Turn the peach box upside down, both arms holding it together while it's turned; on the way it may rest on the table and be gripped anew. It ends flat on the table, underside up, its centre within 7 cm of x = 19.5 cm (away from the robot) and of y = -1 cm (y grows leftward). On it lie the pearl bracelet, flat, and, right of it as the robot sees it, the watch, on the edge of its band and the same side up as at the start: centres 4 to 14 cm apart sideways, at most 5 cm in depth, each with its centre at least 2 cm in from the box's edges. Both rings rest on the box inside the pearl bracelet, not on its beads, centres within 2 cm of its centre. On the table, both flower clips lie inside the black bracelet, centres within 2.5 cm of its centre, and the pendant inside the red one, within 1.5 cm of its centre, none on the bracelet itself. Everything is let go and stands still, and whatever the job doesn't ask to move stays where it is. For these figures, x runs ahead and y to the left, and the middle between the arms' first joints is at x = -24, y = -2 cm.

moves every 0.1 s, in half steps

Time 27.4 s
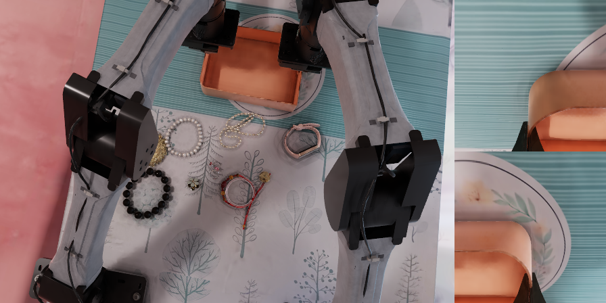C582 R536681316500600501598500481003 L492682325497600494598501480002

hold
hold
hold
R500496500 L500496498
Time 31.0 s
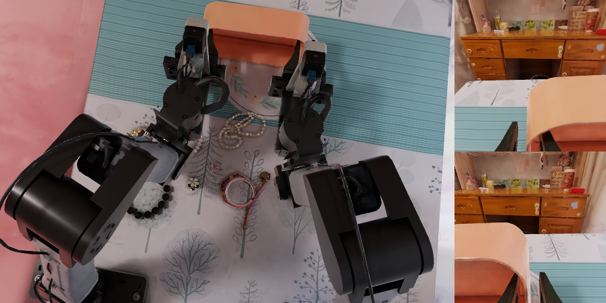C582 R536668323516504599599501484023 L492668331517510598598502482023

R505502493 L508508501
R503500496 L506508501
L506504501
L504500501
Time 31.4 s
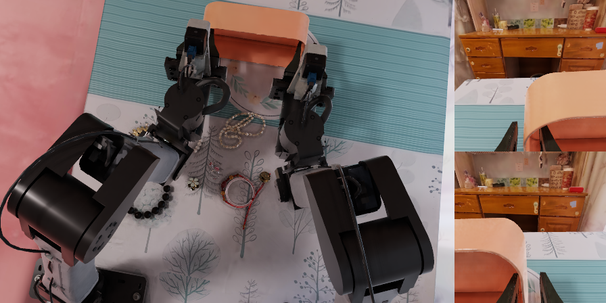C582 R537669322517505598599500483024 L493669331518511598598502482024

L504498501
R495492478482500504500 L498494482486500502500
R490488457465500509500 L493488461473500506500
R495456444457504524500 L481458446461494495500
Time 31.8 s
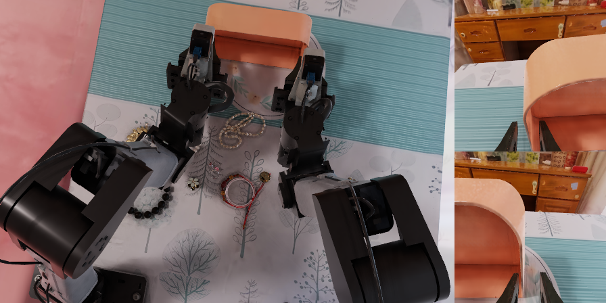C582 R538675316518528594598493483024 L492675327517529594598507480024

R493422446461510538500 L472426443457488483500
R511420464466524563510 L456426470448474460510
R525420493473538582510 L449430499444460441510
R535416518478548596512 L451424527444448427512
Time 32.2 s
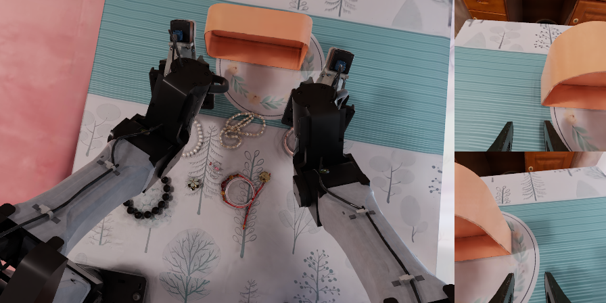C582 R544672305521564574594506468035 L484672318510564576599493493035

R537418521477554602508 L448422535441442421508
R524426525478554604511 L462428533441442421511
R512434531476554604507 L474438534439444421507
R497458539469552603510 L494464533433446424510
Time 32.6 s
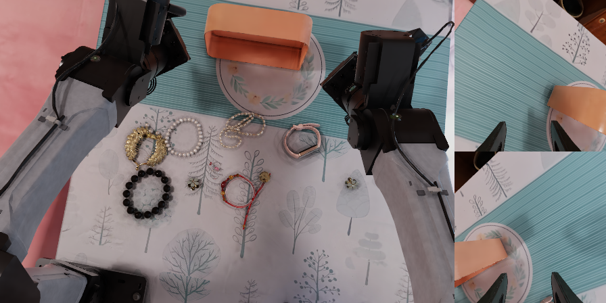C582 R554664304508586551569533435049 L475664322513586550589467533049

R485480538461550602507 L504488530426448427507
R468492547459550602509 L524498531426448429509
R457492554461552600506 L537500533426448429506
R446498562459552600508 L551506536426446431509
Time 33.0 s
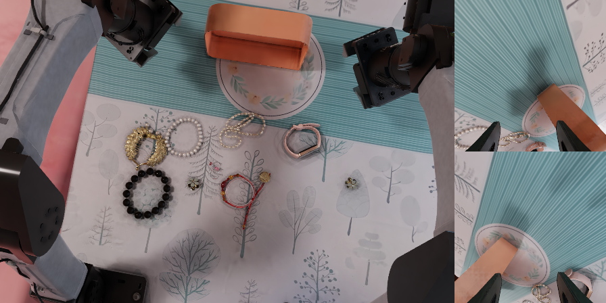C582 R554667308477594526530532410061 L476667326533593514563467571061

R438502565457554599506 L557510537424446431506
R436504565456552597508 L559512535425448433508
R436502563456552595506 L559510535425448435505
R446492552466544579505 L548500530440456445505
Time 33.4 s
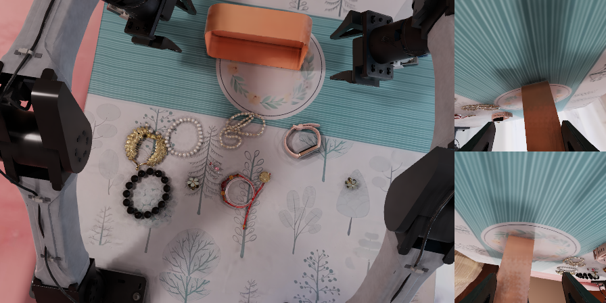C582 R547673317443581513494512401070 L485673330558580488534489593070

R455484544474536564500 L538492525454464456500
R466472529485522542500 L522482515474478471500
R477470521496514527500 L510478513487486481500
R484474514498508518500 L499482508495492491500
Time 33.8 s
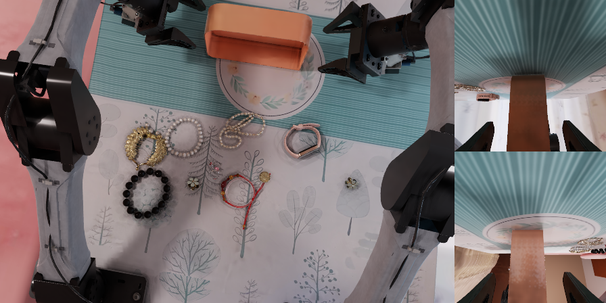C582 R544673320431571513482500402072 L489672332570570484523499597072

R487478512500506512500 L495488507497494494500
R489482511501504510500 L491492507497496496500
R491484509501504510500 L491494507497496496500
R493488507501502508500 L491496507
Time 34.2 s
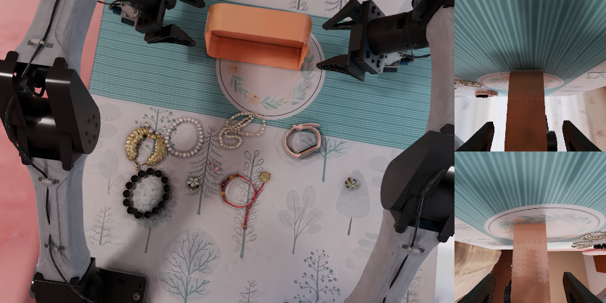C582 R543671321429569515480500402072 L489671332571568484522500598072

R495492505 L494500503
R496498503
hold
hold
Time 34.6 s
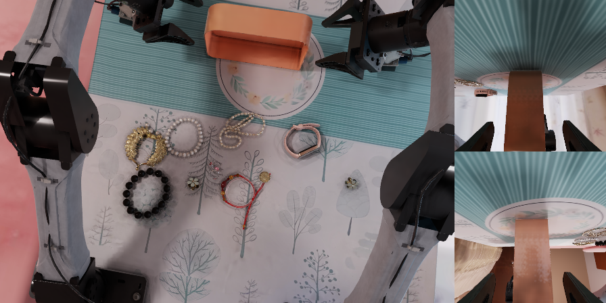C582 R542670321427567515480500402072 L489671333572568485521500598072

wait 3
R488506498 L511506494
R475512497498498498500 L521512489498498500500
R459516497 L536518483
R441516498 L549508475
R443510495496498499495 L551488477500502500495
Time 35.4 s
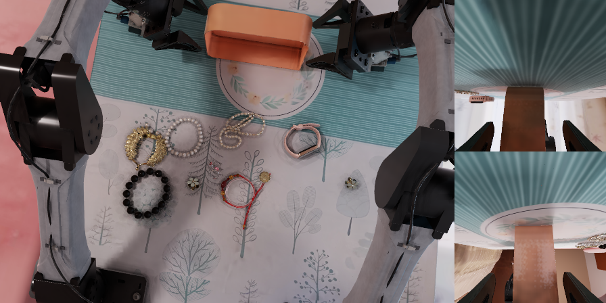C582 R537674323427567514480499402071 L492679332572568484519503598071

R453496492496500499495 L544472480502502500495
R477484493500500498490 L523462491506500497490
R489478493502500498490 L509460495508498497490
R493474495504500497490 L505462495508500499490
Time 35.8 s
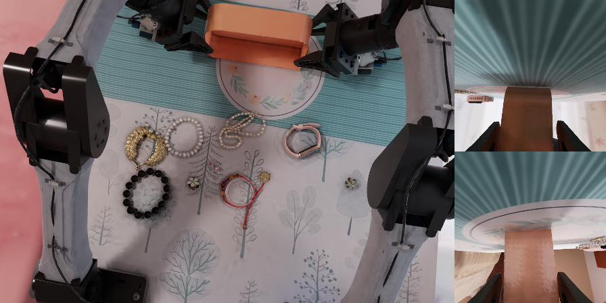C582 R534676322427567512480496402058 L496679330572567483519505598058

R493474495504500497490 L505462495508500499490
R493474495506500497490 L506464497508500499490
R493474495506498497490 L503464496508500499490
R494474497506498497490 L506468497508502499490
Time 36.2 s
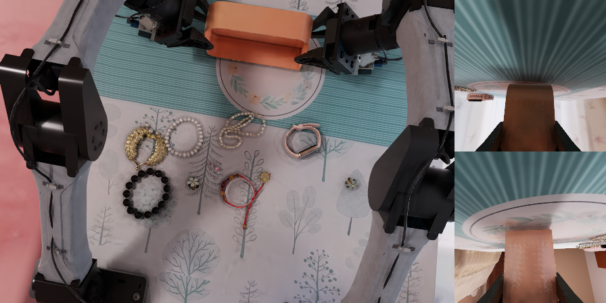C582 R534675322427567514479497402048 L496677330572568484519503598047

R496482497504498497490 L504476499506502499490
R496492497502498498495 L504488497504502499495
R495502495498500498495 L504496499502502500495
R495500495498498498495 L504494497500502500495
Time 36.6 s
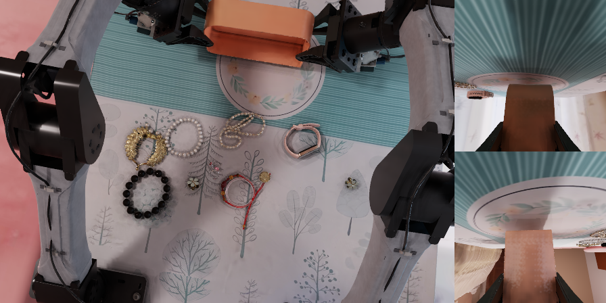C582 R534673322427567515479499402048 L496674330572568485519501598047

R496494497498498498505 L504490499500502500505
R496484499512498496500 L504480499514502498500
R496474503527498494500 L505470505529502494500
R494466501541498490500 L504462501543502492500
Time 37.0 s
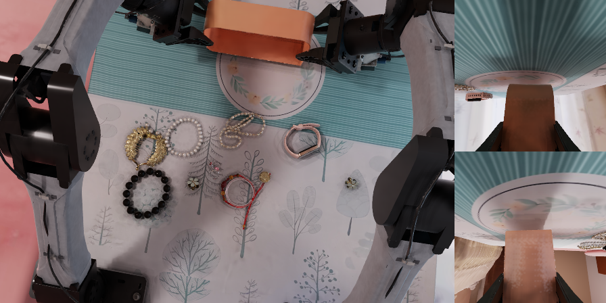C582 R534672322428567519479505402048 L496673330573568489519495598047

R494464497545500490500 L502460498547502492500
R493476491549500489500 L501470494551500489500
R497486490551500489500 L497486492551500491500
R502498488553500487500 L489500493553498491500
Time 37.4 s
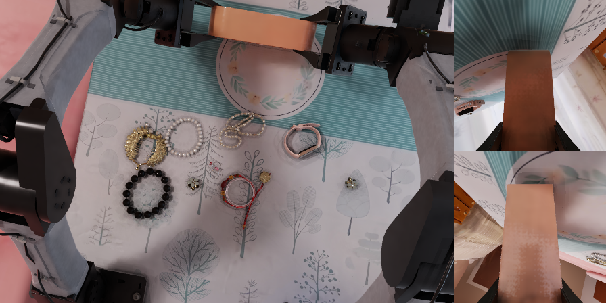C582 R531664323432559544481544412047 L498666331579560514518456588047

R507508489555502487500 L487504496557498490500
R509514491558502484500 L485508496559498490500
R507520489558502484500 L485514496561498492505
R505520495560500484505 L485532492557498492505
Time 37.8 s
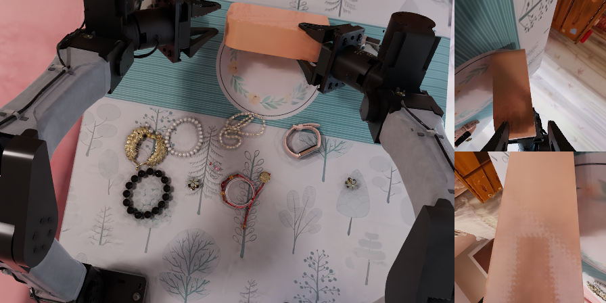C582 R531666322437542565485576436046 L498662331584541537511422561040

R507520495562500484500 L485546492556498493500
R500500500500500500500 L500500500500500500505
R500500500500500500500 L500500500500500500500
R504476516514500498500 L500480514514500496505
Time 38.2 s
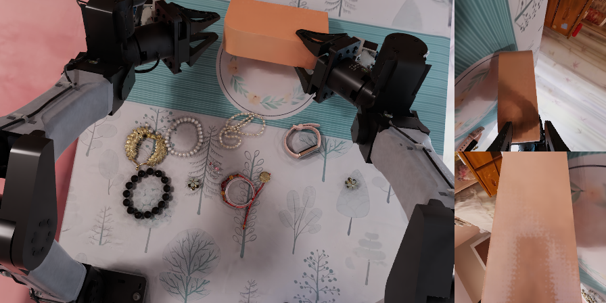C582 R531667320437537568487581443046 L498665329584536540510417555034

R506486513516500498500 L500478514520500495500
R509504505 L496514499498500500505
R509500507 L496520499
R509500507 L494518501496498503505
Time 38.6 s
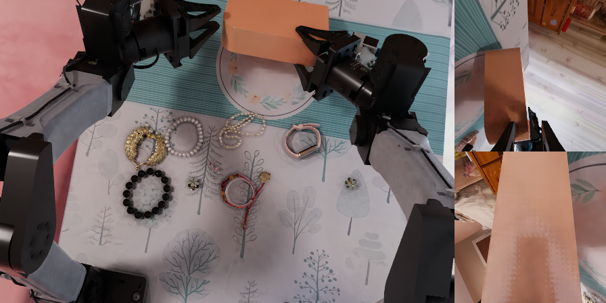C582 R530665321437534570488585448046 L498660331586530542508412546027

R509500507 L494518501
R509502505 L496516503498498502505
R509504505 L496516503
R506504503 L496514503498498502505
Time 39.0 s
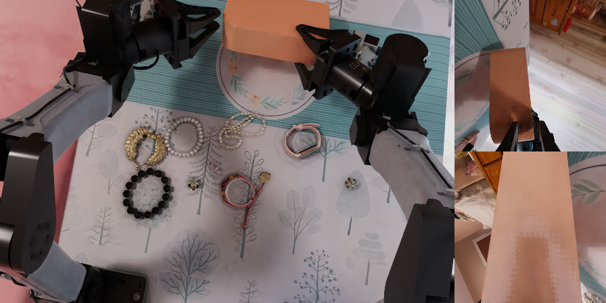C582 R530665322437533571488585449046 L498660330585530542508412547021

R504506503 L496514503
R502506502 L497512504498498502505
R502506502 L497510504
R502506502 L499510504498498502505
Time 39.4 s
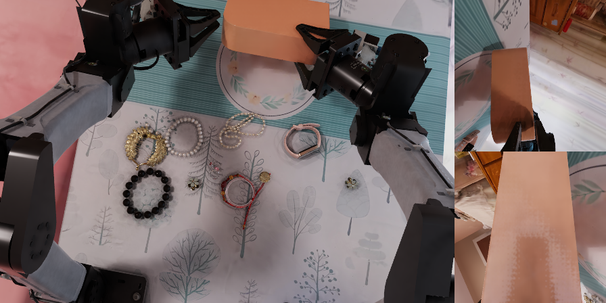C582 R530665322437533571488585449046 L498660330585530542508412547015

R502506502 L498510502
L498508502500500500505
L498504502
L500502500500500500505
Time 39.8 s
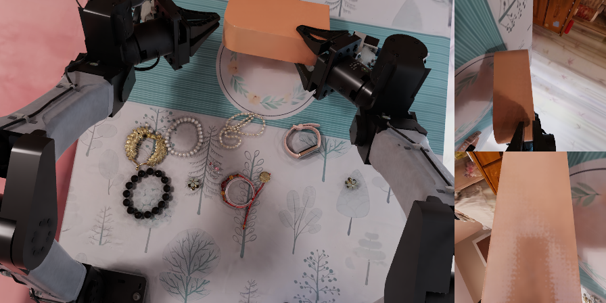C582 R531666322437533571488585449046 L498662331585531542508413548009

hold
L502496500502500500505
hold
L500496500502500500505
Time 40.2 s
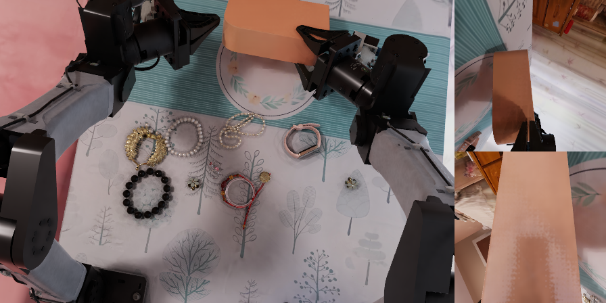C582 R530666322437533570488585449046 L498662331585531542508412548003

hold
L498498500500500500505
hold
L500498500500500500505
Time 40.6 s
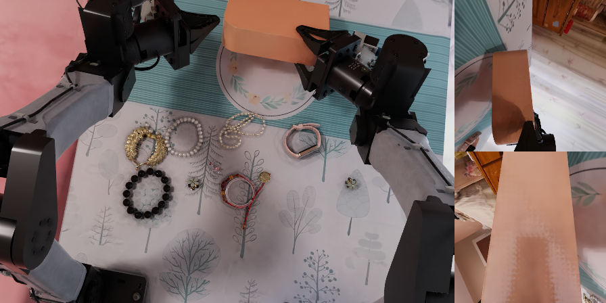C582 R530666322437533570488585449046 L498662331585531542508412547000

hold
R500500502 L500502500500500500515
R500504502 L496506503500500500515
R500510502 L495512505500500500529
R500514500 L495518507498500500521
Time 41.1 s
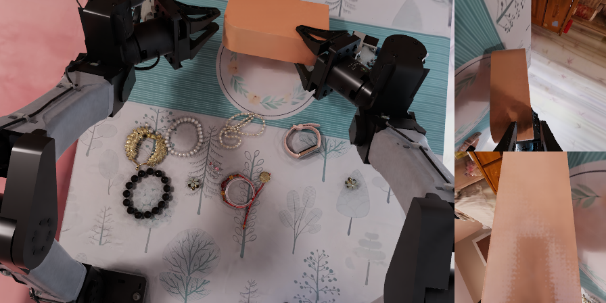C582 R531666322437533571488585450046 L498662331585531543508412547030

R500518500 L495532511494498503529
R500520498 L494542515493498505520
R499518496 L495552525489494508525
R499516494 L496560533485490510517
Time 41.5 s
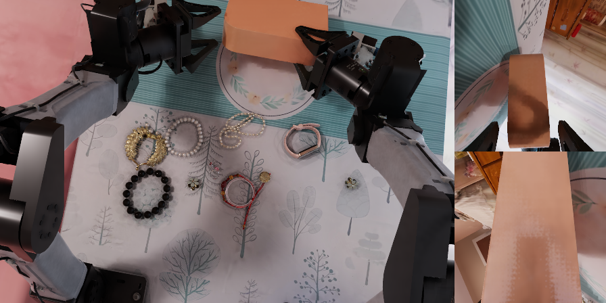C582 R531668323437532571488586450046 L498670331584536541510416553066

R499512494 L509544535491490509513
R499510492 L520524532497492506506
R499510492 L529504524501494504500
R499510492 L540496515
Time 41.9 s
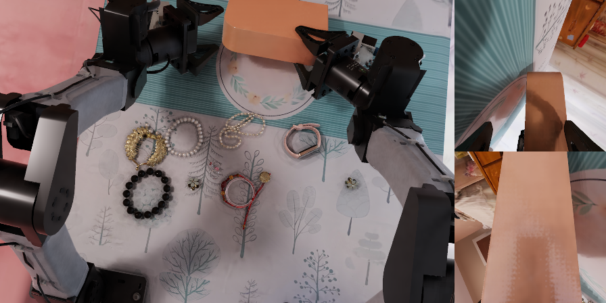C582 R531668323437532571488586450046 L499677333580541543512418556075

R499510492 L540492513
R497510492 L542492511
R495510493 L534492510
R491510491 L527490508
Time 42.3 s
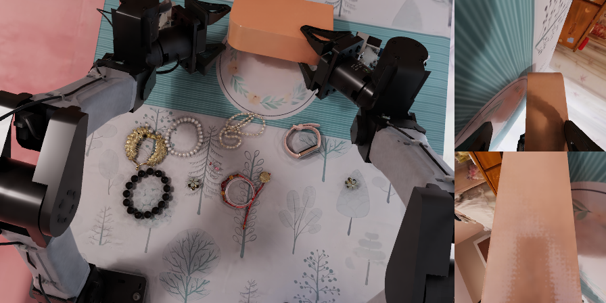C582 R533669323439532572487586450046 L502677334578543545512418556075

R489508491 L525490505
R487506492 L525488505499504496500
R487504494 L523486505499504494500
R489504493 L523484505501504494500
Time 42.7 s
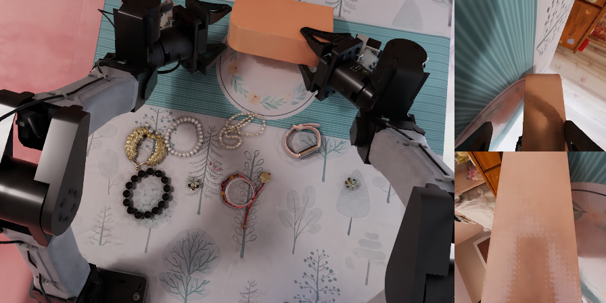C582 R533669323439533572487586450046 L502678335578543546512419557075

R489502495 L523484503501506496500
R489500495 L518486502501506496500
R487500494 L516484500501506496500
R487500494 L514484498504506497500
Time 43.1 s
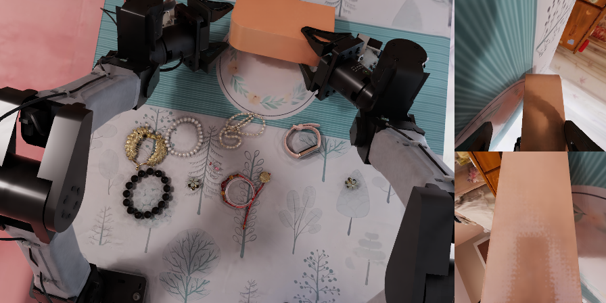C582 R533669323440533573487586450046 L503678335578543545511419558075

R487500494 L514484496504506497500
R487500494 L512486496504506497500
R487500494 L512486496504506497500
R487500494 L512486496504506497500
R489500493 L512486496504506497500
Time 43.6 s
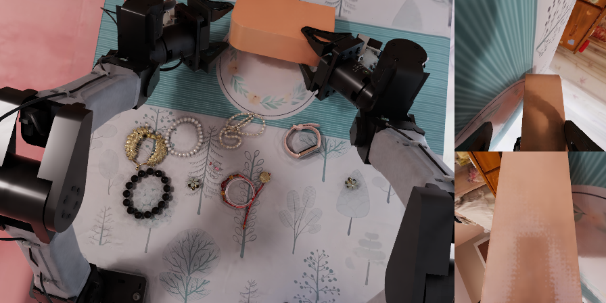C582 R533669323440533573487586450046 L503678335578543545511419558075

R489500493 L512486496504506497500
R489500493 L510486497504504497500
R489500493 L510488497504504497500
R489500493 L510488497504504497500
R489500493 L510488497504504497500
R489500493 L510488497504504497500
R489500493 L510488497504504497500
R489500493 L510488497504504497500
R489500493 L510488497504504497500
R496502499500498500500 L498494502504506497511
R502504502500500500500 L487502508503510496511
R509502505 L480498515502508498505
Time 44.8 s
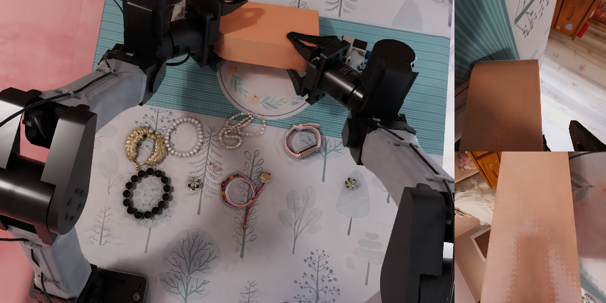C582 R527669321433532567489585449046 L509672334585537538513416553086

R545502520501518496500 L453520522493496505500
R553504521501520494500 L447524527491490507500
R553504521501520494500 L448520531493488509500
R553504521499520494500 L452522533495486509500
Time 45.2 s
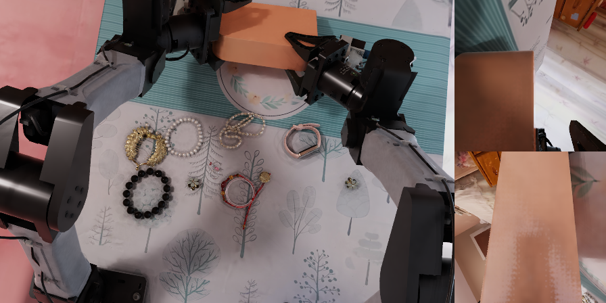C582 R526669320433532567489585449046 L510671333587537532515417554086

R553504521499520494500 L458522532499484508500
R547504522499520494500 L466524531501480508500
R543504520499518494500 L472528530499478508500
R537504519499516494500 L470532532497476508500
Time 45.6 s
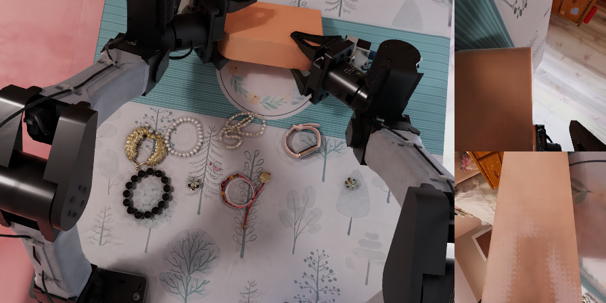C582 R529669321434531568488585449046 L512670333588536530516416553086

R526504517501514494500 L468540533495476509500
R516502516501510494500 L464544533493474509500
R512502513499508496500 L460546532491474509500
R505500507 L454548530489474511500
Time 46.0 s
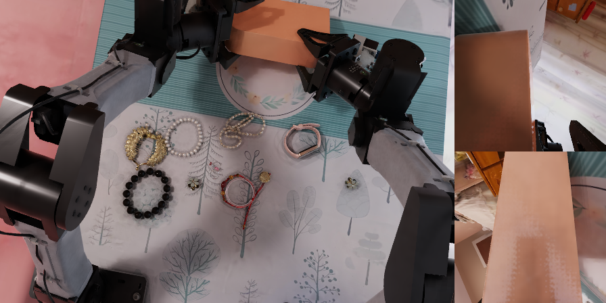C582 R532670323439533572488586450046 L516669333589534531516415550086

R501500504 L450550531489474511500
L446550531489474511500
L446550531487474512500
L446552531487474512500
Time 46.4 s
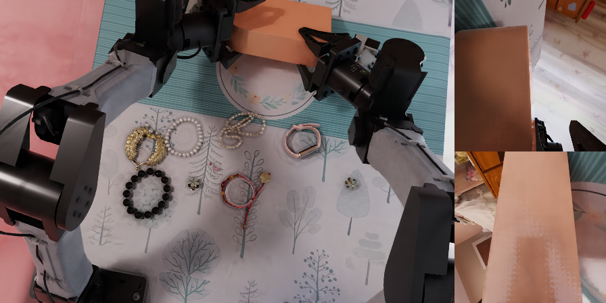C582 R532670323440534572488586450046 L516669333589534531515415550086

L446552531489474511500
R496498499 L453548526489476511500
R496498499 L457542522489480510500
R496498499 L469532512493484507500
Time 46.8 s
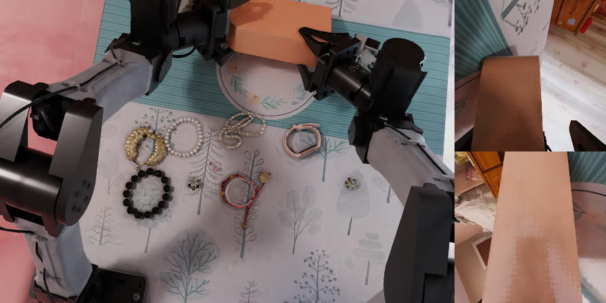C582 R532670323440534572488586450046 L511672337585538537514417553086

R496498499 L484524500495492505500
L493518493496496503500
L497510494
L499504496
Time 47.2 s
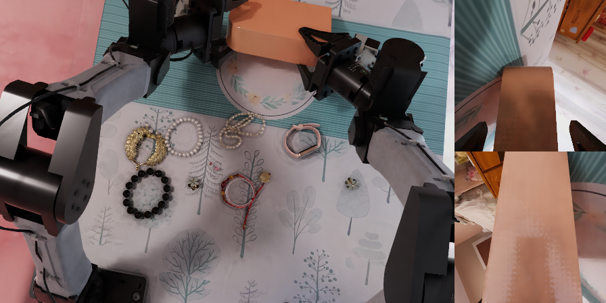C582 R532670323440534572488586450046 L510675337583541539514418556086

hold
hold
hold
hold
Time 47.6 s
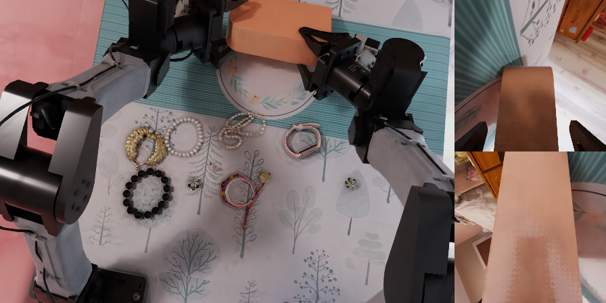C582 R532670323440534572488586450046 L510675337583540539514418556086

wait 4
L496498499500502500494
L492498497500502500494
L492498497500502500489
L494496497500502500489
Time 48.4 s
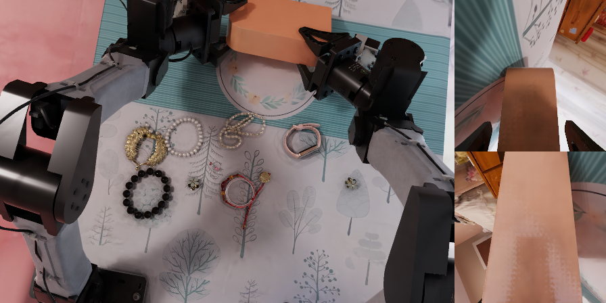C582 R532670323440534572488585450046 L509675337583540539514418556076

L497494496500502500489
L499494496500502500489
L499494496500502500489
L498494498500502500489
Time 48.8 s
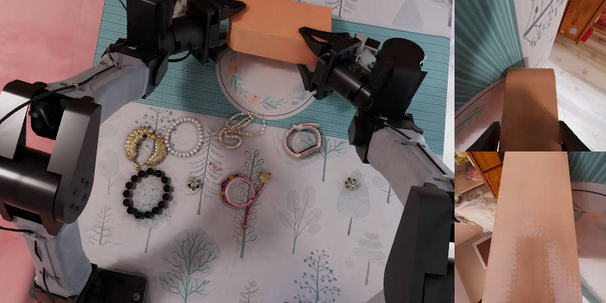C582 R532670323440534572488585450046 L509676337583541539514419556057

L500494498502502500489
L500492500502502500489
L500492500502502500489
L500494498502502500489
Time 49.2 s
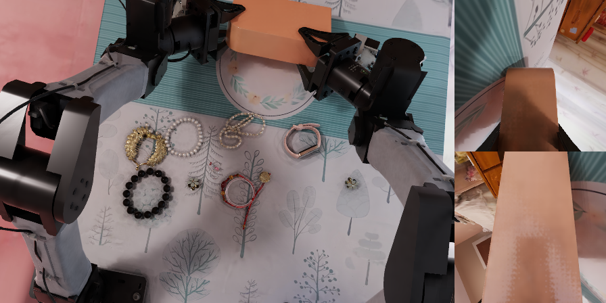C582 R532670323439534572488585450046 L509676337583540539514418556047

L500494500502502500494
L500494500502502500494
R502500500500500500527 L500494498502502500494
R500500500500500500527 L500494500502502500504
